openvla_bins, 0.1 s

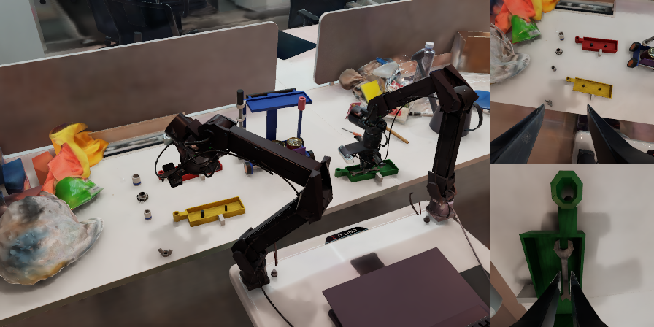R 407 19 1501, -4 81 59, -27 -58 77, 14. L -148 32 1132, -31 36 88, 84 -34 43, 62. Camera 930, 0 -80 -60

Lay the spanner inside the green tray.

129 128 128 128 128 128 38 128 128 128 128 128 128 180
